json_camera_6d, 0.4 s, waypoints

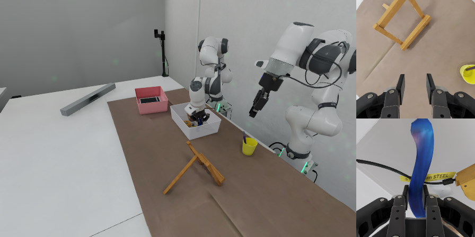R 156 29 1263, 17 63 76, -97 -4 25, 25. L 309 -23 745, -31 85 43, 34 -32 88, 34. Camera 727, 0 -85 -53
{"right": {"position": [0.156, 0.029, 1.263], "rotation": [-0.184, 0.779, -0.599, -0.968, -0.038, 0.248], "gripper": 0.025}, "left": {"position": [0.309, -0.023, 0.745], "rotation": [-0.887, -0.423, 0.186, 0.340, -0.323, 0.883], "gripper": 0.034}}

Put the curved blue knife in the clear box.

{"right": {"position": [0.156, 0.027, 1.262], "rotation": [-0.185, 0.775, -0.605, -0.967, -0.035, 0.251], "gripper": 0.040}, "left": {"position": [0.308, -0.023, 0.746], "rotation": [-0.887, -0.423, 0.186, 0.340, -0.324, 0.883], "gripper": 0.035}}
